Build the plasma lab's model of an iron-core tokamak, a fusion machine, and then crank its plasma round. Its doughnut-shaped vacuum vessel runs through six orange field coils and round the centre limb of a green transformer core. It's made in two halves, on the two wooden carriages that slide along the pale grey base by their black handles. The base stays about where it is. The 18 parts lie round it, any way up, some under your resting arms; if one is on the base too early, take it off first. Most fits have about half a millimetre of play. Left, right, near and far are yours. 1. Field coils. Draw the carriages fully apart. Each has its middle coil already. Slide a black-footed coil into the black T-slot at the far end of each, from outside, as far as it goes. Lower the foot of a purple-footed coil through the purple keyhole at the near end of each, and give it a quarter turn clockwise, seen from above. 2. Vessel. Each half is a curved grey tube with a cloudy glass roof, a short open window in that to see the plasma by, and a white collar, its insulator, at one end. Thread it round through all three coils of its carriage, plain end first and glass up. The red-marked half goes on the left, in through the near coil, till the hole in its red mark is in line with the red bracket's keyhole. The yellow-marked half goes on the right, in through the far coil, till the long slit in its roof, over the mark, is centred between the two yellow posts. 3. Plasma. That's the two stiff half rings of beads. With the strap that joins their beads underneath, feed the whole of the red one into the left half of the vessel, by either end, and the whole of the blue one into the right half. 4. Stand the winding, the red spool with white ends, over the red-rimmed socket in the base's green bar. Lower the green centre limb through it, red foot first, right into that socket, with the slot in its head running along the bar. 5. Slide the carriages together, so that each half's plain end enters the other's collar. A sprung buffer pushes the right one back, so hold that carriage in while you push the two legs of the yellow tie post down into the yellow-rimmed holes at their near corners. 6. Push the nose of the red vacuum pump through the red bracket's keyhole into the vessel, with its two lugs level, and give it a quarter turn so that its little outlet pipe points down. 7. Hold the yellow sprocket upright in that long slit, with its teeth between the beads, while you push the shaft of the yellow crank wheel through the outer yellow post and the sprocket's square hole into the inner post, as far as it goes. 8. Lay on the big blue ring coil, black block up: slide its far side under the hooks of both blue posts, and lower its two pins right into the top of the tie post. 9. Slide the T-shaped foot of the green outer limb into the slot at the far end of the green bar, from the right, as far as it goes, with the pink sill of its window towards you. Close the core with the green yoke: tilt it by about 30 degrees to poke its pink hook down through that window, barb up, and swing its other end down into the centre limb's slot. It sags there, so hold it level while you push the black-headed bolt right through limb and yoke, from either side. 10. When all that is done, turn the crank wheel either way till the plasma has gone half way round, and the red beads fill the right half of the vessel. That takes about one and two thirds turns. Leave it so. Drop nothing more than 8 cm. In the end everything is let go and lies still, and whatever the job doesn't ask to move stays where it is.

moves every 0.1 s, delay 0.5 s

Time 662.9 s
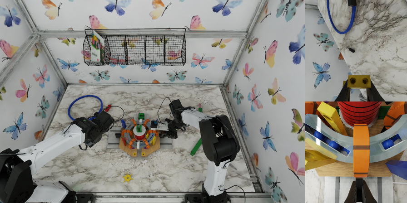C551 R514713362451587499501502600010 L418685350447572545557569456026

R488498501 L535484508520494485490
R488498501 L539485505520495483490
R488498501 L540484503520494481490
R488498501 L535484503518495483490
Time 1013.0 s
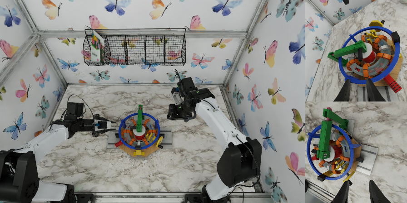C551 R526671362460588526590534526035 L455679358586544526501549413028

R480529487517478517500
R476530487517479517500
R478523491516482516500
R481518489516484516500
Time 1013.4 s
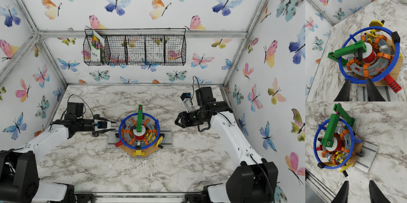C551 R533673354446579530582541540035 L455679358586544526501549413028

R482516486517485516500
R484517482515486515500
R487508489512489511500
R487504493511491510500
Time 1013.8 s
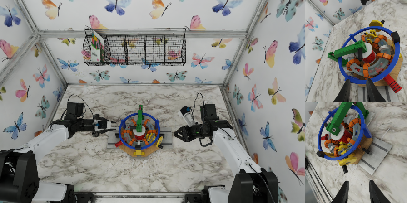C551 R528686347431568527568546557035 L455679358586544526501549413028

R488503494510492509500
R488508489507492509500
R489507490506493508500
R490503493505494506500
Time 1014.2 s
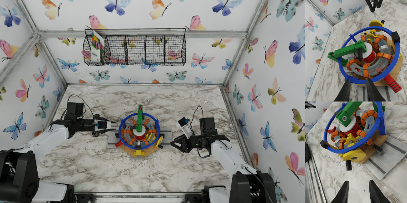C551 R525693341422558526557547567035 L455679358586544526501549413028

R489502496504494505500
R487501498503495504500
R487503497501496504500
R487506496499497504500
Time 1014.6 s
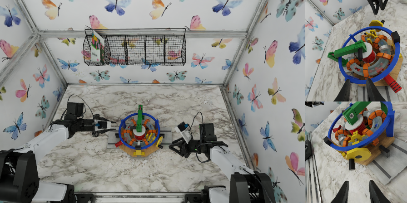C551 R523696339418551526551545573035 L455679358586544526501549413028

R491506497498498504500
R491507499497498503500
R491507500497499503500
R492507498496498502500
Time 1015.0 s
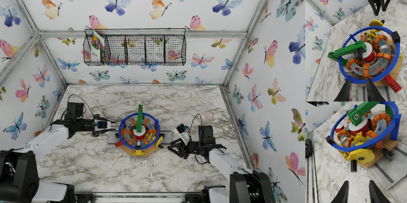C551 R521696339416548526548541578035 L455679358586544526501549413028

R495507498496499502500
R497506498496499501500
R497506498496499501500
R497506497496499501500
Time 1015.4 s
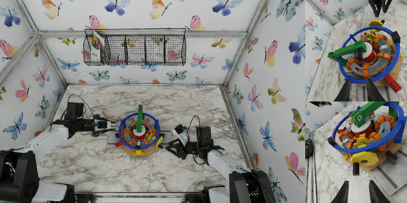C551 R519697339415546526546540579035 L455679358586544526501549413028

R497506497496499501500
R498505497497499501500
R498503498
R499501498
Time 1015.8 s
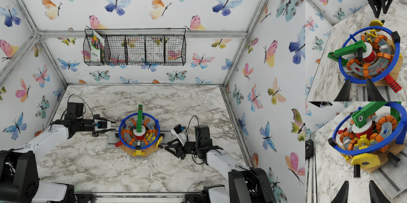C551 R518697339415545526545541579035 L455679358586544526501549413028

R499501498
R499500498
hold
hold
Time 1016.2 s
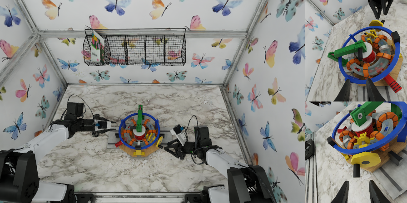C551 R518698339415546524545543578035 L455679358586544526501549413028

hold
hold
R496502501
R493504502
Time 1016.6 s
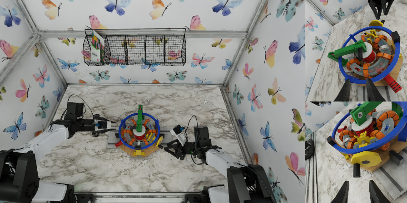C551 R517699338414546524545543578035 L455679358586544526501549413028

R490506504
R490505506
R492504509502503499500
R494504510503504499500
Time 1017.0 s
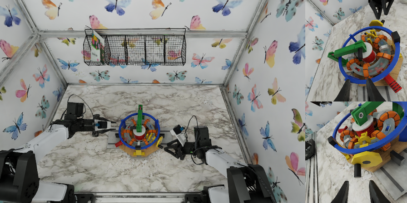C551 R517698338414545523544544578035 L455679358586544526501549413028

R496504511503504498500
R496504511502504498500
R496503511502504498500
R496503511502504498500
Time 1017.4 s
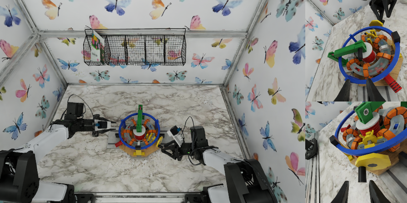C551 R513700337413544520541546579035 L455679358586544526501549413028

R498502510503504498500
R500501509503504498500
R502501508503503498500
R503502507502503498500
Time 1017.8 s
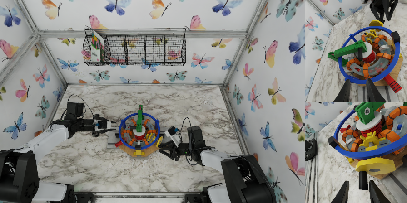C551 R511701338412544520541546579035 L455679358586544526501549413028

R503502506501503498500
R503502506501503498500
R503501506501503498500
R502501505
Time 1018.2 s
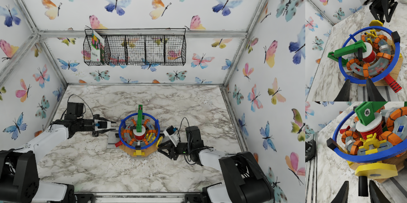C551 R509702339412544521541545579035 L455679358586544526501549413028

R501500503
R501499502
hold
hold
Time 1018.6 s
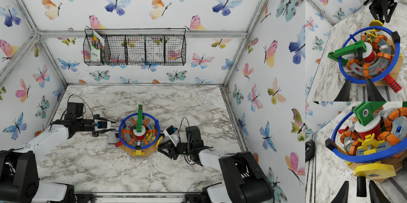C551 R510702339413545522543544579035 L455679358586544526501549413028

hold
R500499500500500500495
R500499500501500501495
R500499500501500500490
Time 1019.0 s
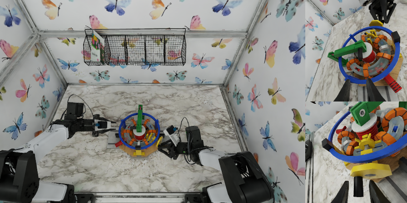C551 R510702340414545524545544578035 L455679358586544526501549413028

R500499500501499500490
R500500500500499500490
R500500500500499500490
R499500499500499500490
R499500499500499500492
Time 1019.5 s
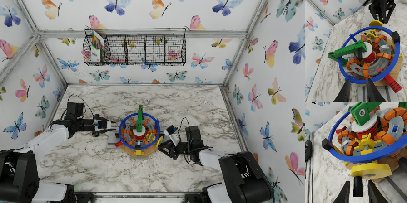C551 R510702340414545524545544578028 L455679358586544526501549413028

R499500500500499500493
R500499500500500500495
R500499500500499500495
R500500500500500500505
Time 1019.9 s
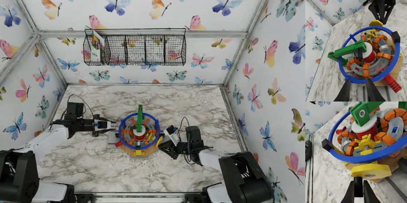C551 R510702340414545524545544578014 L455679358586544526501549413028

hold
hold
hold
R499499500
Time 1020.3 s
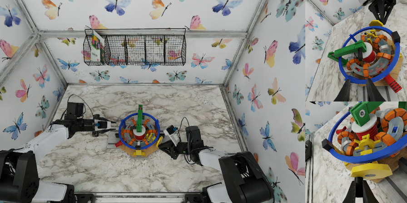C551 R510702340414545524545544578013 L455679358586544526501549413028

R498499500
R498500501
R499501501
R500503502
R500505502
R501507503
R502508504
R501506504
R501505504
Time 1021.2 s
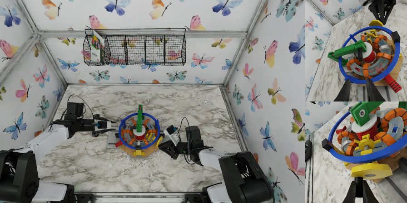C551 R510702340414545524545544578013 L455679358586544526501549413028

R502504505
R502504505
R502504506
R503503507
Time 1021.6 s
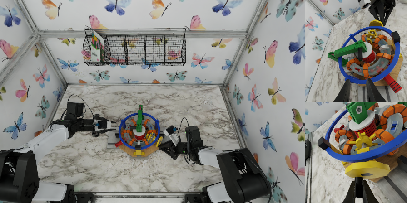C551 R510705341414546524545544577013 L455679358586544526501549413028

R503502507
R503501507
R504500508
R503500508
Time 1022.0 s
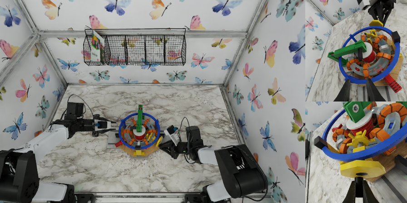C551 R511706342414545523545544578013 L455679358586544526501549413028

R504498508
R504496508
R503496507
R503495506
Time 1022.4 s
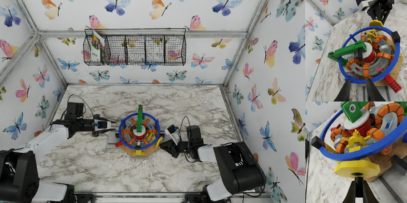C551 R512706344414545523544544578013 L455679358586544526501549413028

R502494505
R502494505
R501493504
R501491504
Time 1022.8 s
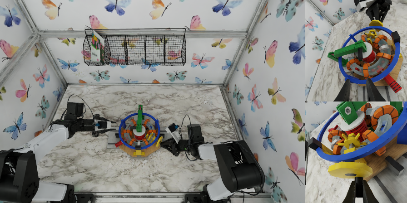C551 R513706346415546524545544578013 L455679358586544526501549413028

R501491503
R501489503
R500487503
R500487502
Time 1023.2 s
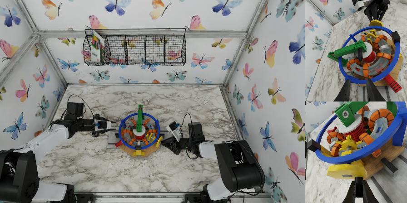C551 R514705347415546524545544578013 L455679358586544526501549413028

R499486501
R498483500
R498483500502499502500
R498485499501499503500
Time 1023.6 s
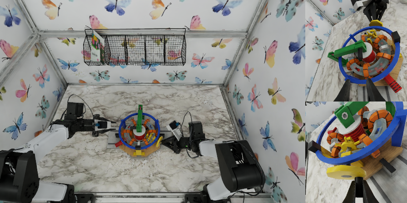C551 R514705347415547523545545577013 L455679358586544526501549413028

R498488498500499503500
R498491498500499503500
R497492498499499503500
R497492498499499503500
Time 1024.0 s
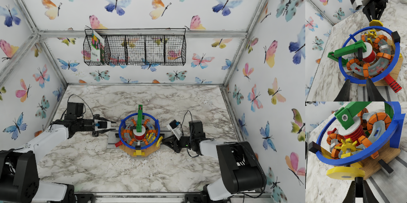C551 R515703348415547524546542578013 L455679358586544526501549413028

R498493498499499503500
R498494498
R498497498
hold
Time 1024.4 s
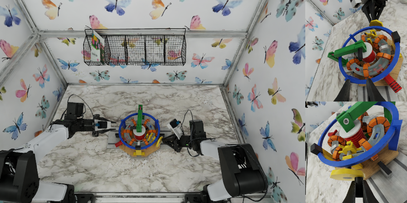C551 R515702348415547525546542578013 L455679358586544526501549413028

hold
hold
R498497498
R497495496
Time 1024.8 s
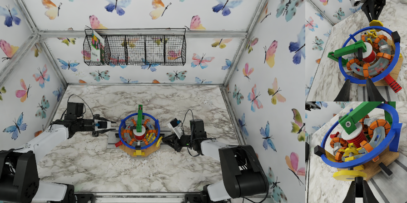C551 R515700348414546524545544578013 L455679358586544526501549413028

R497494496
R496494495
R496496494
R497498495
R496499495
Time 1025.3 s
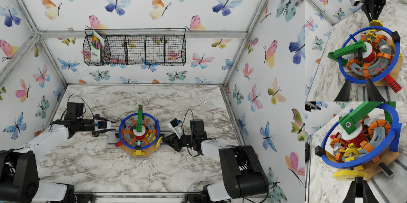C551 R515699348414545524545544577013 L455679358586544526501549413028

R496500494
R497501496503500498500
R497503496503501498500
R497504497503501498500
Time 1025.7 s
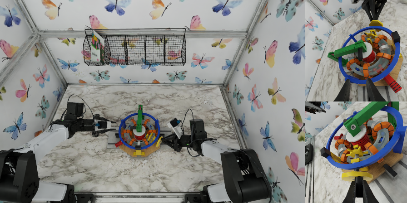C551 R513697346413544523544546577013 L455679358586544526501549413028

R497504497504501498500
R497505497504501498500
R497506496504501498500
R498505497504501498500
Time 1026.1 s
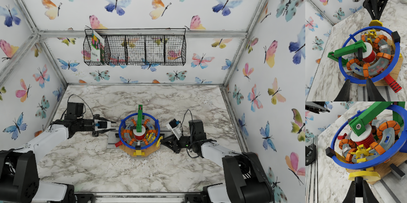C551 R512696344413544522543547577013 L455679358586544526501549413028

R498506498504501498500
R497508497504501498500
R497508497504501498500
R498509498504501498500
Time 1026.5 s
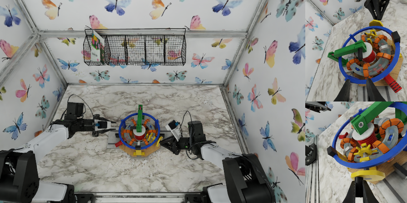C551 R511697342413544521543547577013 L455679358586544526501549413028

R498510499504501498500
R498510499503501498500
R499512499503501498500
R499514500503500498500
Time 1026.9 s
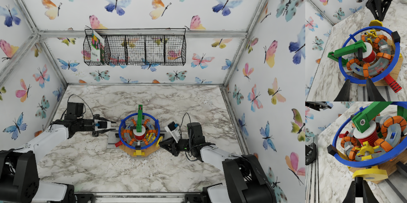C551 R510698341413544522543547577013 L455679358586544526501549413028

R499514500502500498500
R500515501502500497500
R501515503503501497500
R501514503503501497500
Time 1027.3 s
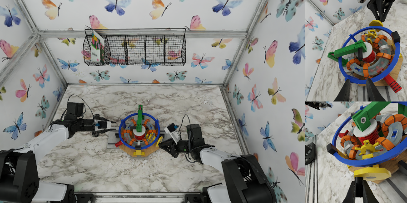C551 R510699340413544523544546577013 L455679358586544526501549413028

R502514505503501497500
R503514507504501497500
R503513507504501497500
R504512509505501497500
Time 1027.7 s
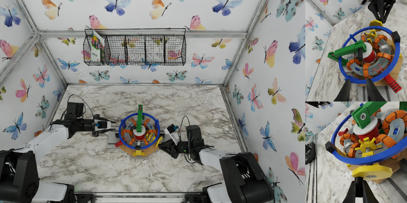C551 R510701340413544522543547577013 L455679358586544526501549413028

R505510510505501497500
R505510510505501497500
R506509512505501497500
R507508513505501497500
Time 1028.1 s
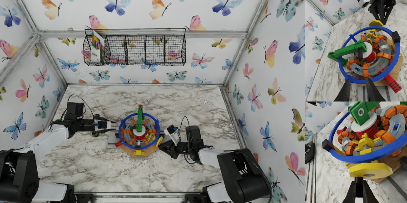C551 R510704340413544521543548576013 L455679358586544526501549413028

R506507513505501497500
R507506514506501496500
R507504516506501496500
R508503516507501496500
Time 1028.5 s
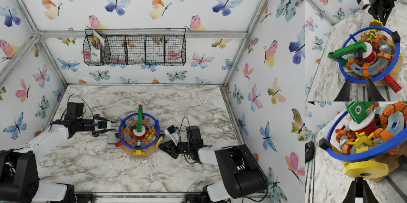C551 R510705341412543521542548577013 L455679358586544526501549413028

R508501517507502496500
R509499519508502496500
R509499519508502496500
R500500500500500500500
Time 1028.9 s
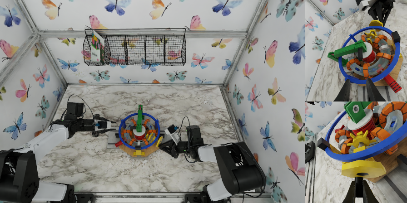C551 R511705342412543519541550576013 L455679358586544526501549413028

R500500500500500500500
hold
R502500502
R502501502
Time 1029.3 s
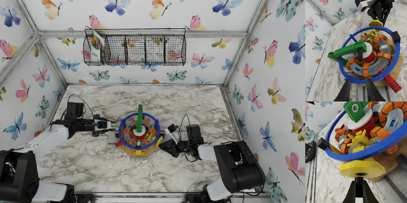C551 R511705342412544517540552575013 L455679358586544526501549413028

R502501502
R502501502508502497500
R502501501514504495500
R503502503513504495500
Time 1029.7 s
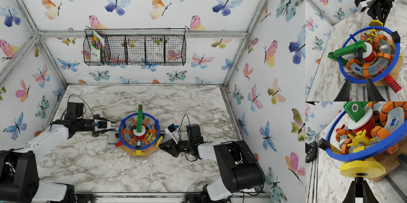C551 R511705341411543516540553575013 L455679358586544526501549413028

R505504506510504495500
R506506509505504496500
R507507510505503497500
R507507512505503497500
R508508514505503497500
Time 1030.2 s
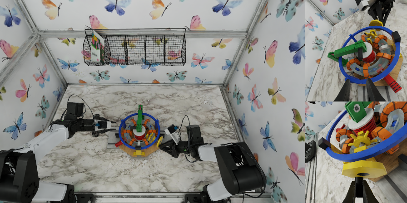C551 R511705341412543520541547578013 L455679358586544526501549413028

R509506516505503496500
R510505518505503496500
R510502518505503496500
R511500520505503496500
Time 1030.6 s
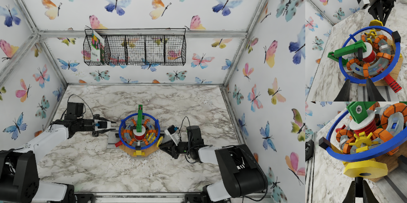C551 R511705341412543521541547578013 L455679358586544526501549413028

R512499521506503496500
R500500500500500500500
R500500500
hold
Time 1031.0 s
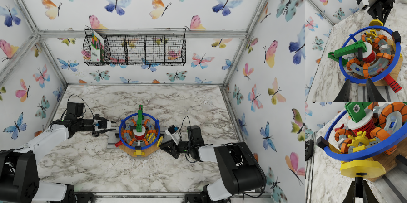C551 R511705342412543520541548578013 L455679358586544526501549413028

R502500502
R501500501
R501499501
R500498500
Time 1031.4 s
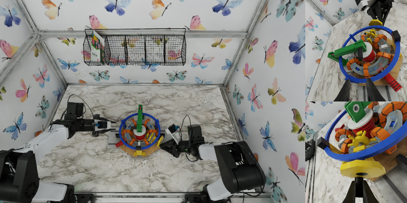C551 R512705342412543518540550577013 L455679358586544526501549413028

R500497499
R500495498
R500495499
R500494500
R500495501
R500495502
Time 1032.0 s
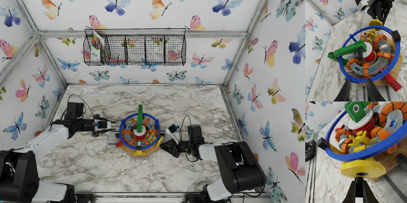C551 R512705341412543518540550577013 L455679358586544526501549413028

R501495503
R501497503
R501499503
R501500504
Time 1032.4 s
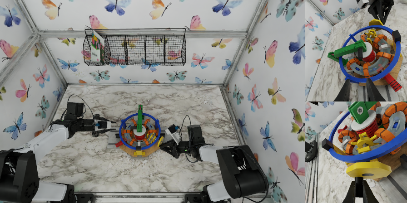C551 R511703340411543518540550577013 L455679358586544526501549413028

R501501504
R501501504
R501501504
R501501504
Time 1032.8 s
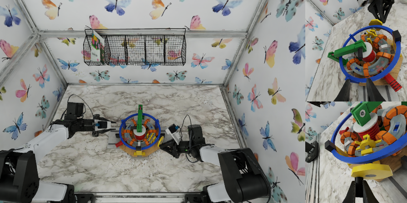C551 R511702340411542518540550577013 L455679358586544526501549413028

R501501504
R501501503
R501501504
R501501503
R501501503
R501501503
R501501503
R501500503
R500500503
R500500502
R500500500500500500500
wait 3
R499500500
R498500500499499500500
R498501501
R498502501
R499504502
R499505502
R500507503
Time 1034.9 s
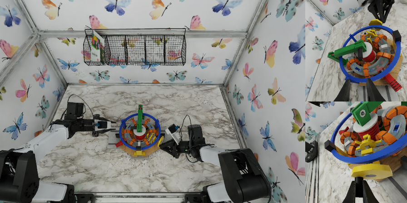C551 R511702340412543519540549577013 L455679358586544526501549413028

R500508504
R501508505
R501506505
R502504504
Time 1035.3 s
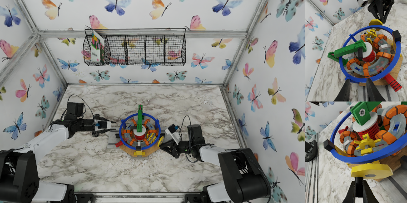C551 R511703340412544518540549577013 L455679358586544526501549413028

R502503504499499503500
R503502504498499503500
R503502504498499503500
R503500503498498503500
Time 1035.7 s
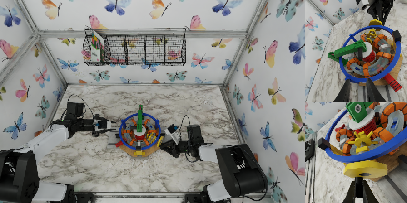C551 R511705342413545519541548577013 L455679358586544526501549413028

R502499502497498504500
R501498501496497504500
R501498500495497504500
R501497500495498504500
